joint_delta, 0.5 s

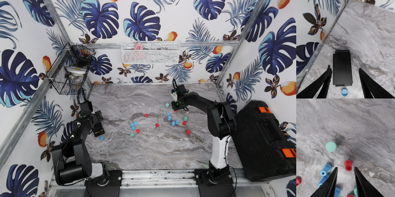R joints 19 117 84 -33 0 -1, 451 -154 61, 38 14 -91, 32 -95 -1, 39. L joints 14 79 46 -19 -5 -7, 339 407 116, 57 24 -79, 40 -92 0, 66. Camera -130 45 881, 63 0 -77, -1 -100 -2

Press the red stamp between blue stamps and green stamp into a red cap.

R497492486528506505501 L496497502497492491499
